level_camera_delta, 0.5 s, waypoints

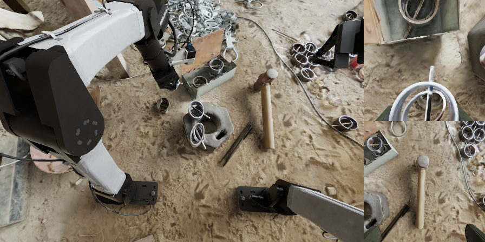R 309 235 228, 2 87 49, 100 -1 -2, 92. L -63 428 332, 21 98 5, 40 -4 -91, 62. Camera 542, -4 92 39, 100 4 0

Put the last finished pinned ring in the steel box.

R500500500500500500501 L499459501502506502459
